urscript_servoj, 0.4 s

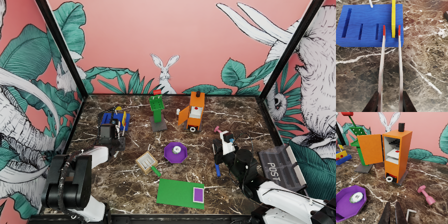R joints 28 61 13 35 6 1, 302 -159 164, 90 37 -23, 37 -93 0, 8. L joints 1 88 36 4 -1 1, 370 303 58, 66 0 -75, -1 -100 -2, 32. Camera -129 65 887, 64 -1 -77, 0 -100 2
servoj([0.4858, 1.0639, 0.2217, 0.6142, 0.1030, 0.0250]) # right
rq_move(232) # right
servoj([0.0096, 1.5418, 0.6351, 0.0625, -0.0141, 0.0149]) # left
rq_move(170) # left

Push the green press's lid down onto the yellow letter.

servoj([-0.0016, 1.5430, 0.6326, 0.0880, -0.0221, 0.0144]) # left
rq_move(232) # left
